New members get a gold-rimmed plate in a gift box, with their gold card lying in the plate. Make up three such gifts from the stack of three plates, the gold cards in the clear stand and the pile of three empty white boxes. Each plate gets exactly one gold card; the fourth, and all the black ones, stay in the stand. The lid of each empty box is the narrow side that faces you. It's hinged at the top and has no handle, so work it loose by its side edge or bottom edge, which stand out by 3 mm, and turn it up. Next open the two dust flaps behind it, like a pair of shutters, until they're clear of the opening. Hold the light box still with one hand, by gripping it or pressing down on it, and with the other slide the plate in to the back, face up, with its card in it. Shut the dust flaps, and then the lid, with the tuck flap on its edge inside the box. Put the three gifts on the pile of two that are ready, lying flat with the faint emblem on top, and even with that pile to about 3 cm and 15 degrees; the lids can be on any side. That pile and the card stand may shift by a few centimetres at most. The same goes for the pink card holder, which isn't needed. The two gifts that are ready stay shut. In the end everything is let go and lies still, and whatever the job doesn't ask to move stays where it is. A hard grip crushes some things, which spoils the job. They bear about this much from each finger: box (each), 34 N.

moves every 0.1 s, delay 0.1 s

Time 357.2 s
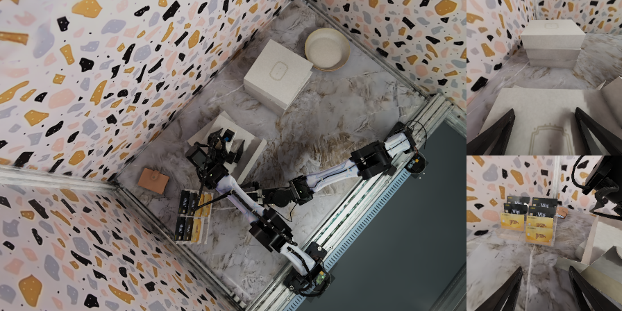C581 R507777256405532495494498600069 L502767315544544579587501451090

R529477507497506499500 L499477492496498502500
R527466520496511500500 L500466494499498502500
R528470527497513499500 L500460495
R528475535497516497500 L502453496504499502500
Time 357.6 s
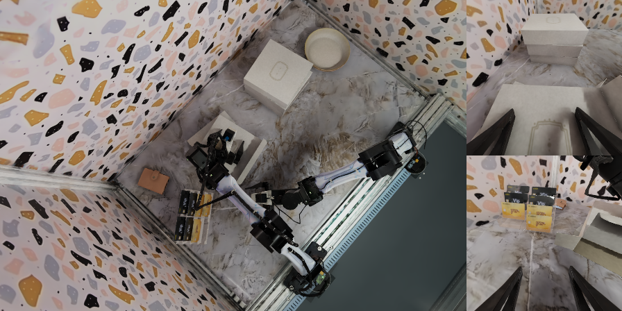C581 R516774258406535500500499600069 L501767313541549577588500453090

R529483538497517495500 L502445497507500502500
R530490539498517493500 L502440499509501503500
R531490542498518493500 L502432501512502504500
R531490544498518493500 L501425502514502505500
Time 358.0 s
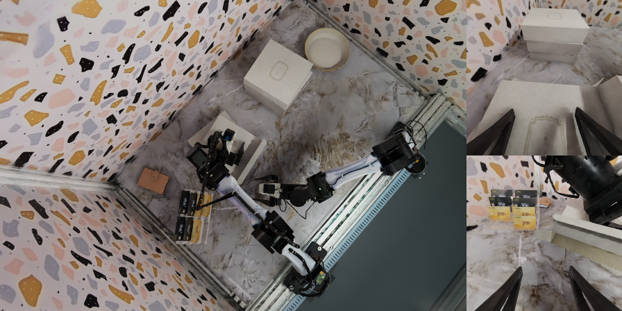C581 R523771266409539512513500599069 L501766312540552575589497454090

R524492535499514494500 L501427503515502505500
R523493534499514495500 L501427502515502505500
R519496525499511496500 L502432502514502505500
R521497527500511495500 L502437502514502505500
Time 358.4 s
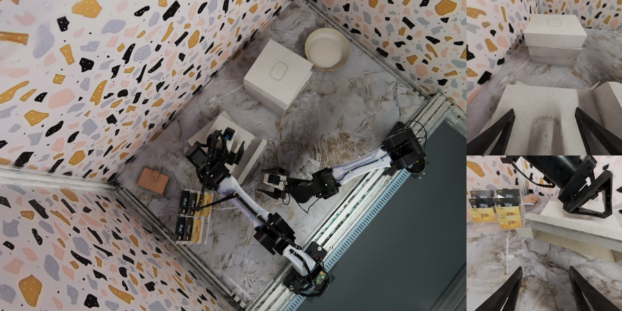C581 R528769274412543521524501597069 L501761312539552576589499455090

R521495527500511496500 L502440502514502504500
R521493528500510496500 L502441502513503504500
R520493526500510497500 L502444502513503504500
R518494523500509497500 L502444502513503504500
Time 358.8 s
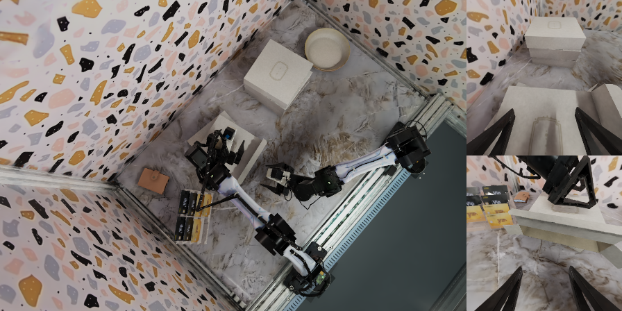C581 R531769278415546527531501595069 L501758313539551577589500455090

R517495521500508497500 L503450501512503504500
R517496520500507497500 L504460500511503502500
R517496520500507497500 L503474500508503500500
R516495520501507497500 L502490501505502499500
